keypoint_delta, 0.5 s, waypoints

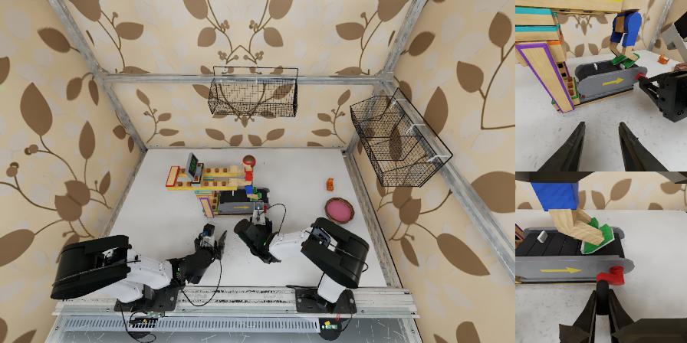R 0 792 402, -1 49 87, 100 1 1, 16. L -148 770 328, 31 28 91, 94 1 -33, 48. Camera 867, 0 78 63, 100 0 0

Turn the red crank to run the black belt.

R537490500527509495495506494 L500500500496500502504500499
